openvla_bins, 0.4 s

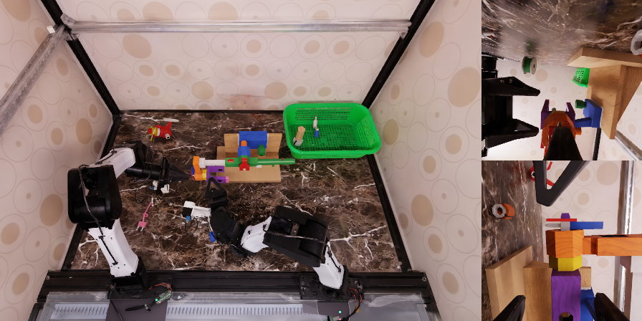R -96 90 875, -28 -78 56, 3 -59 -81, 61. L -201 58 912, 92 18 35, -8 -79 61, 0. Camera 912, 0 -53 -85

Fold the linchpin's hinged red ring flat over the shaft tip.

129 132 127 128 128 125 174 128 129 128 127 127 129 1
